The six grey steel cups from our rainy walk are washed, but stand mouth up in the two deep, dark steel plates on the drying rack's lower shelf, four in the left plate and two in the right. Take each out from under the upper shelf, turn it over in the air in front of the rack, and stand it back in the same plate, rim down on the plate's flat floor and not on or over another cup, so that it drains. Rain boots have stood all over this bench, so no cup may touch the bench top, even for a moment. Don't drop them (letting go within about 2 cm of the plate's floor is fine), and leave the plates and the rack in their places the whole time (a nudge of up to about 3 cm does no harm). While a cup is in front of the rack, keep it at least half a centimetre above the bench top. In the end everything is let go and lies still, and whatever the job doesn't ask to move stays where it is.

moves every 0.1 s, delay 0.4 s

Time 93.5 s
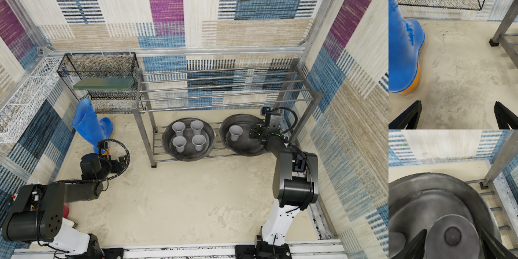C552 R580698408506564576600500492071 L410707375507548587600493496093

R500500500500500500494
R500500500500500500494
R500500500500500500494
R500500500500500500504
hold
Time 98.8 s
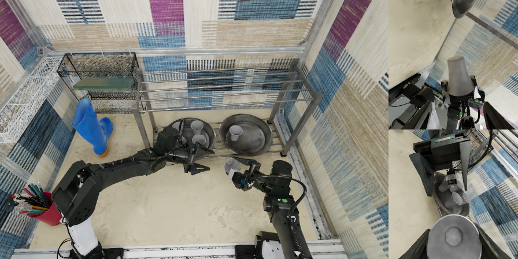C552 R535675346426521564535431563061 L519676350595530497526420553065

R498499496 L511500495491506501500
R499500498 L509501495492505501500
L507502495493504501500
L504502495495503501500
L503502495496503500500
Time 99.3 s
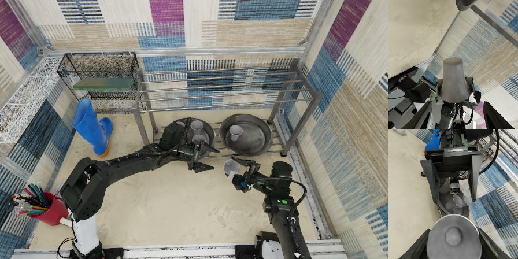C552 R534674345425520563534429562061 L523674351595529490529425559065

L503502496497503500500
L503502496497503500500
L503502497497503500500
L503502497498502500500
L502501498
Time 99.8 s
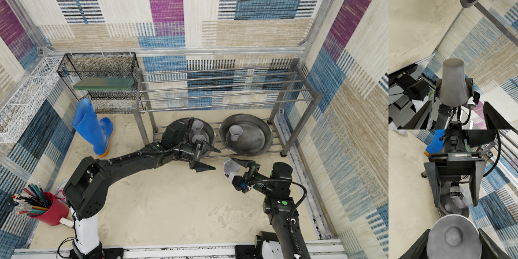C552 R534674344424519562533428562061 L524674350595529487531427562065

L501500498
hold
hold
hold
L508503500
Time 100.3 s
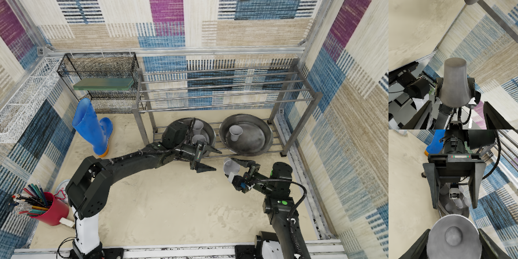C552 R534674344424519562533429562061 L525675349594529485532429562065

L516505498
L522508497500500500500
L523508498
L518504502501499499500
L515501505502498498500
L512499506503497498500
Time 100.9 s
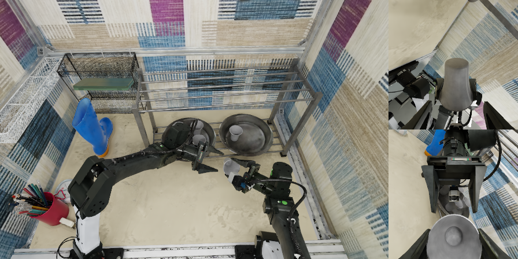C552 R534674344424519562533429562061 L526676349594529483533429563065

L511499505503497498500
L510500504503498499500
L510500505502498499500
L510500505502498499500
L509501504502497499500
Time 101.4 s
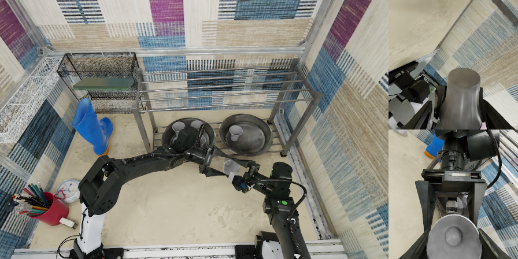C552 R534674344424519562533429562061 L533679347594529480535431564065

L507501504502497499500
L504500505503497499500
L502499506503498499500
L502498506503498499500
L502498506503498499500
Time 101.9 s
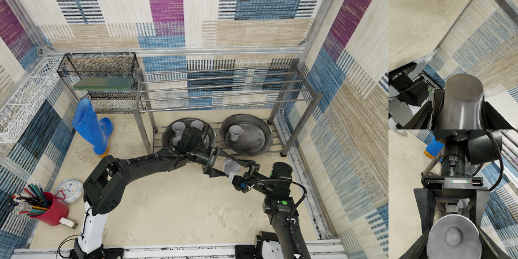C552 R534674344424519562533429562061 L537680346594529480535431564065

L501499506503498499500
L501499505502498499500
L500500504
L500499503
hold
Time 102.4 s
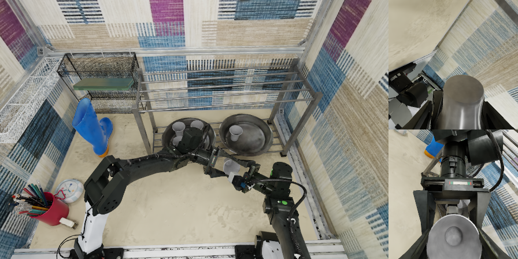C552 R534674344424519563533429562061 L538680346594529481534431564065

hold
hold
L499501500500500500494
L499501499500500500494
L500501499500500500488
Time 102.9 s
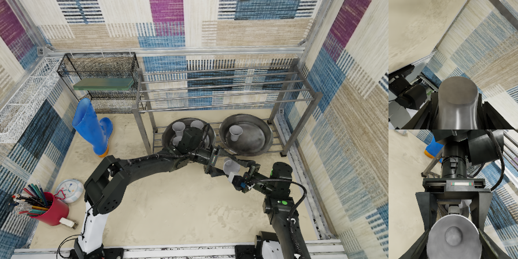C552 R534674344424519563533429562061 L538679347594528482533429563065

L500502499500500501488
L499502499500500501488
L499502500500500500488
L499501500500500500494
L499501499500500500494
L499501499500500501494
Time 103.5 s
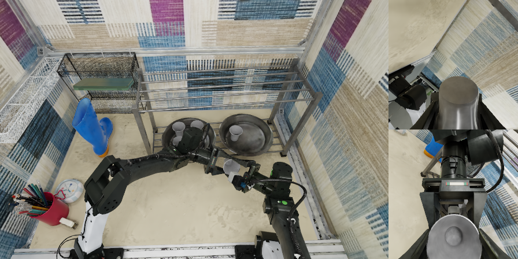C552 R534674344425519563533428561061 L538679347594528483533429563051

L499501499500500500504
hold
hold
hold
hold
hold
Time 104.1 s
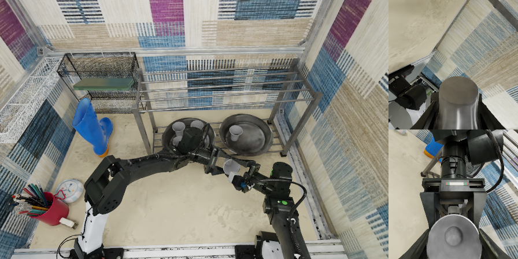C552 R534674344425519563533428561061 L538679347594528483533429563051

R500499500500500500526
R500499500500500500526
R500499500500500500517
L501496500
L501495500
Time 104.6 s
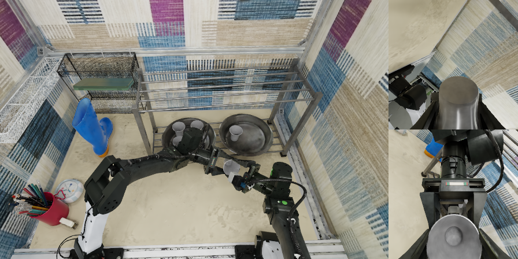C552 R534674344424519563533429562065 L538680347594528483533429563051

L501495500
R506495495503500499500 L501495501
R512490490506500498500 L501495501
R523496488504499499500 L501495501
R527504488500498499500 L501495500
R520508489497496500500 L501496500
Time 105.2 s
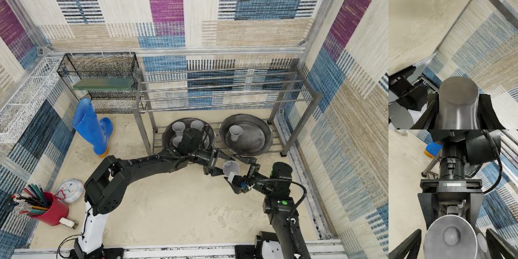C552 R534674344424519563533429562086 L538681347594529483533429562051

R514508487497494500500 L501496500
R511504485500493500500 L501496501
R511501486502494500500 L500497500
R507501487502495500500
R499500489499494502500 L500500499515505498500
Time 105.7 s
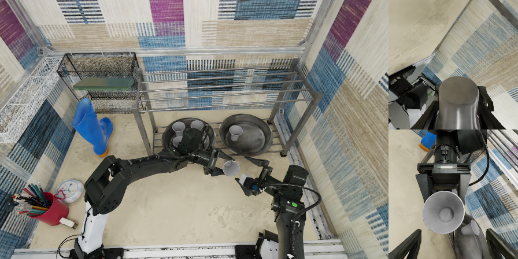C552 R544674342428520566536428560086 L538681347594529483533429563051

R496498491495495504500 L500500499530509495500
R496494495491496506496 L500500499550515492500
R497494497486497508500 L500500500564519489500
R498495498482497510488 L500500500573521488500
R498496498479498510488 L500500500578523487500
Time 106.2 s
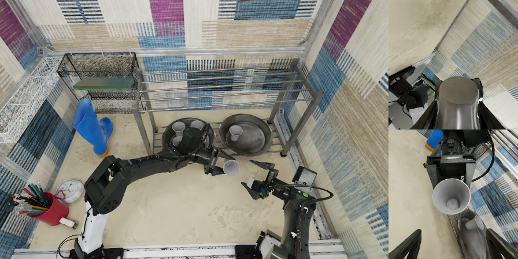C552 R549676340426522563534431564086 L538680347594528483533426558051

R498497497478499509488 L500500499580523486500
R497498496478499508488 L500499500582524486500
R497499495478499507489 L500499500582524486500
R497501496478499507494 L500499500583524485500
R496501495480499506500 L500499500583524485500
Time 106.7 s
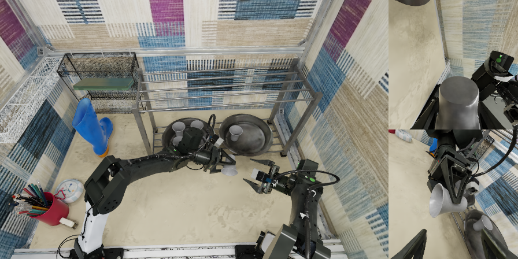C552 R550674341422525558537444574073 L538680347594529483529404495051

R496501495481500505500 L500499500583524485500
R496501494485500504500 L500499500577522486500
R496502494489500503500 L500499500570520487500
R496502495492499502500 L500499500549514491500
R497502496494499502500 L500499500531509494500
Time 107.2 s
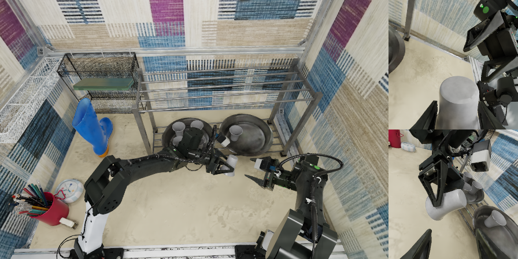C552 R551673343420531551541466585059 L538680347594529484498457410051

R497502496495499502500 L500499499517505496500
R497502496495499502500 L500499500510503498500
R497501497497499501500 L500499499506502498500
R498500498 L500499499504501499500
L500499500503501499500
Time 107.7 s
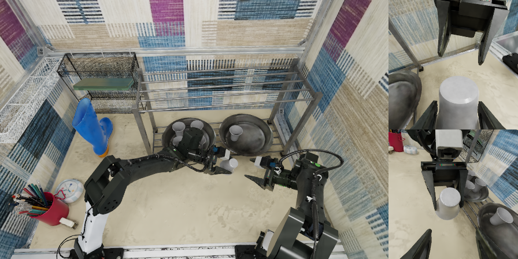C552 R551673342420534549542473587059 L538681347595528484478519404051

hold
hold
hold
hold
R496496500503500498500
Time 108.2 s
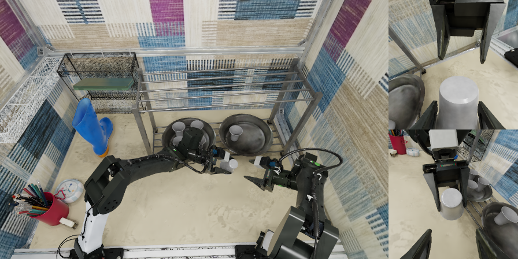C552 R550673341419534547542478588059 L538681347595528484477526406051

R492491499506500497500
R488491501505500497500
R486494503503501499500
R486500506
R486503508498503502500
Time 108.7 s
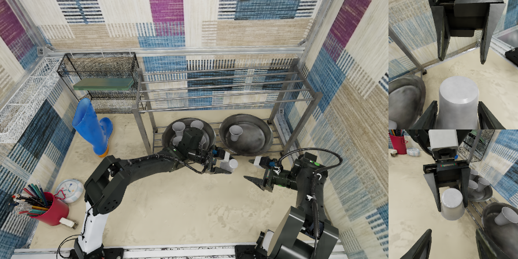C552 R549672341419534547541476588059 L538680347595528485477527407051

R487501510498503502500
R488500511499504502500
R490499512500504502500
R490500512500504502500
R491499512500504501500
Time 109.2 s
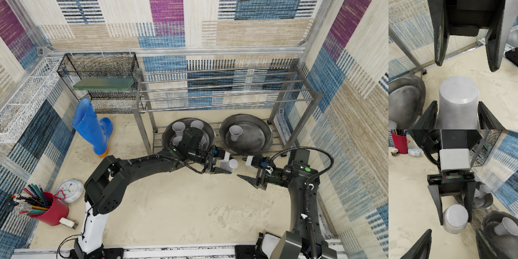C552 R542670341418534546538472588059 L538680347595528485477527407051

R492498511501503501500
R494496509502504501500
R495495507503503500500
R498499506502503500500
R500503507500503500500
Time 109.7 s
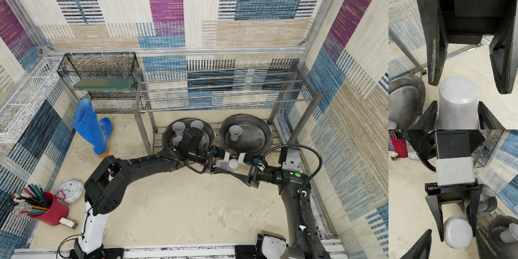C552 R537670343418534546539475589059 L538680347595528484476527407051

R502507507499503501500
R502510507497502501500
R502511506497501501500
R502509506498501501500
R501505504
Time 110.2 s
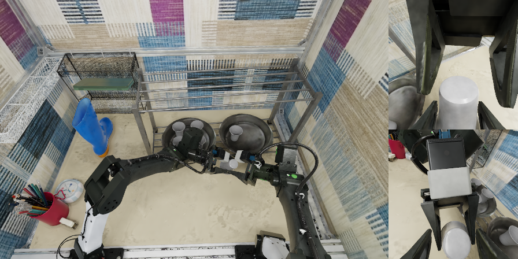C552 R535669345419534547541475588059 L538680347595528484476527407051

R501502503
R501501503
R501502502
R501501502
R501501502
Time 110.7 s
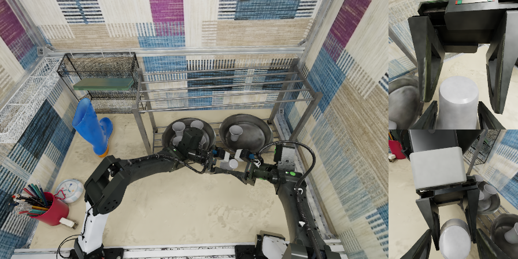C552 R535672346418535546541480589059 L538680347595528484476527407051

hold
hold
R501500500500501500494
R500500500500500500494
R500500499500500500488
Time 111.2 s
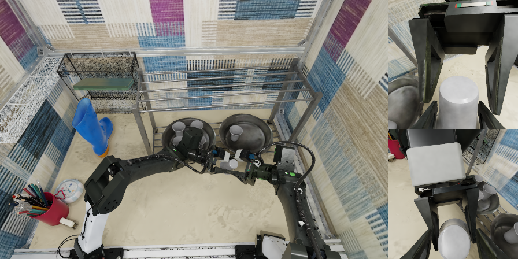C552 R535673347418535546542480589059 L538680347595528484476527407051

R500499500500500500488
R500500500500500500488
R500500500500500500488
R500500500500500500488
R501499500500500499488
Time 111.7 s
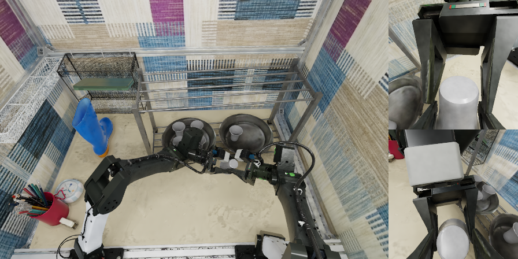C552 R535673347419534547542480588046 L538680347595528484477527407051

R501499500500500499494
R501499500500500499494
R500499500500500500494
R500499500500500500504
hold
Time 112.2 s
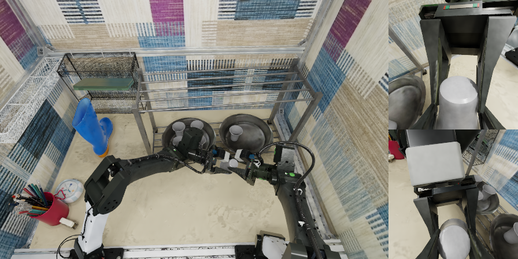C552 R535673347418534547542480588036 L538680347595528485477527407051

hold
L500501499500500500518
L500500499500500500518
L500500500500500500512
R500497501
R500497501
R500497501
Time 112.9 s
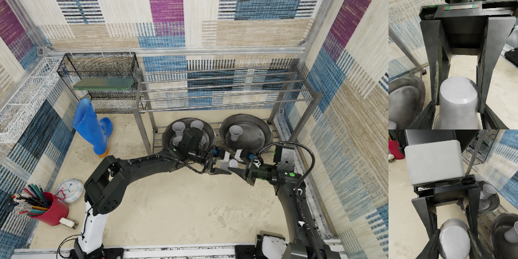C552 R535673347419535546542481589036 L538681347595528484476527407062

R499497501 L493486500502500498500
R499497501 L485473500504500497500
R499498501 L483467499504500496500
L475469503504500496500
L469480505503500498500
R507501505500503500500 L469490504
R514503510498507499500 L472491503501500501500
R520505519496512498500 L485508501498501503500
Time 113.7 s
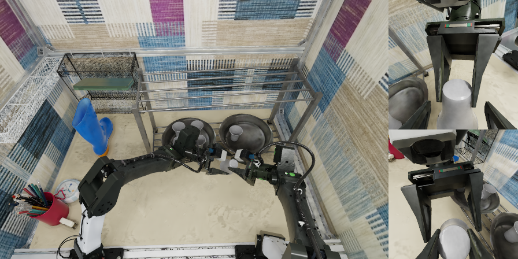C552 R535673347419535547542481588036 L535676346595526484477529407068

R523507527494516498500 L494525500495502505500
R520508526494515498500 L500533501494501506500
R523509531492519498500 L501532502494501505500
R527509537492522498500 L500530502495500505500
R523507531493519499500 L500525502496500504500
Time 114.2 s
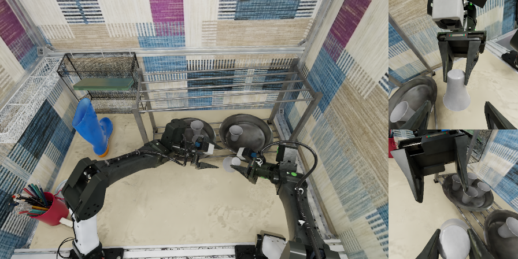C552 R538672349421535550546479586036 L525668348596524487479533408068

R525508534493521499500 L500520502497500504500
R528508537492523499500 L500518503497500503500
R524506532494520499500 L500518503497500503500
R525507534493522499500 L500516503497500503500
R527507536493524500500 L500511502498500502500
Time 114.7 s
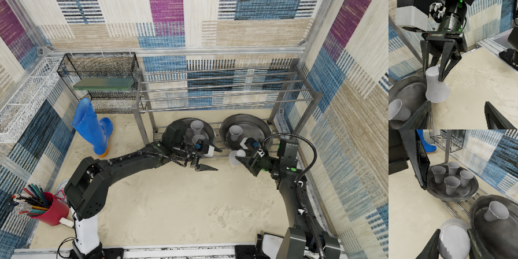C552 R545675360434541562562484577036 L525672348596525485477530407068

R522506531495520500500 L500504501
R523508534494521500500
R524508536494523500500
R521505531495519500500
R523507533495521500500
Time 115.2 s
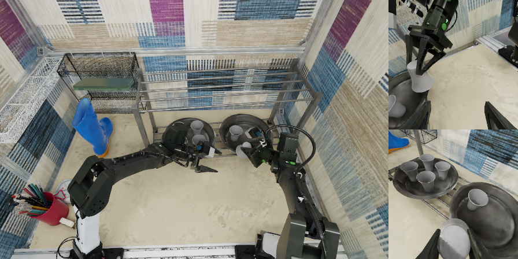C552 R554678371450548572578490561036 L525677349595528484477527407068

R525508535495523501500
R521507530496520501500
R522510532495521501500
R524511534495523501500
R525513540495525502500
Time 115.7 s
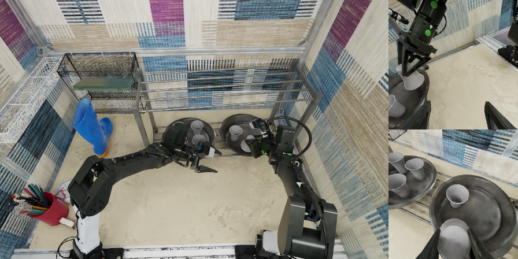C552 R561680382466553577590494544036 L525677349595528484476527407068

R527516540495527502500
R526517536495526502500
R524515533496524502500
R518510524498519501500
R515512518499516501500
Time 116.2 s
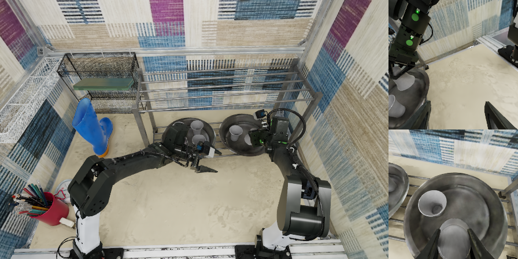C552 R568685394483559579597498523036 L525677349595528484476527407068

R512514515499513501500
R511514516499512500500
R509513515500510500500
R507510511501508500500
R505509509502507499500
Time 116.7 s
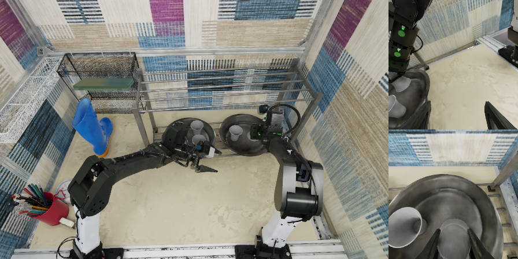C552 R574690404498564577600502502036 L525676349595528484476527407068

R505509508502506499500
R504511508501505499500
R504514506500505499500
R504514505500505499500
R504510505501504499500
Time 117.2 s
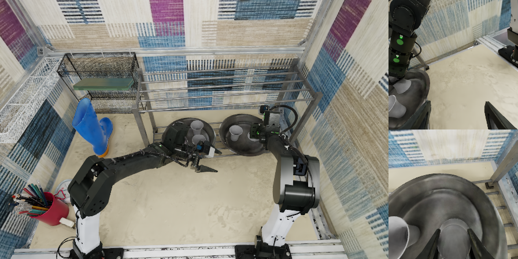C552 R576694406502565576600503495036 L525676349595528484476527407068

R503507504501504499500
R502507503501503499500
R502508502500503499500
R502508502500503499500
R502508501500503499500
